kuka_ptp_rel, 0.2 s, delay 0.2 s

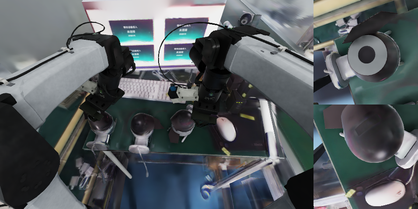R joints 18 102 97 -83 1 -59, 318 -120 172, 3 -1 -100, 97 -23 3, 92. L joints -12 105 96 -88 -25 -83, 323 222 168, -2 43 -90, 93 -32 -17, 92. Camera 51 5 553, 61 5 -79, 5 -100 -3

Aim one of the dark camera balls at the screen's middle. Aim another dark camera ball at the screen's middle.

R: PTP_REL {A1 0.26, A2 1.20, A3 0.98, A4 -0.03, A5 -0.50, A6 -2.11}
L: PTP_REL {A1 -0.26, A2 1.45, A3 0.85, A4 -0.68, A5 -0.40, A6 -3.04}
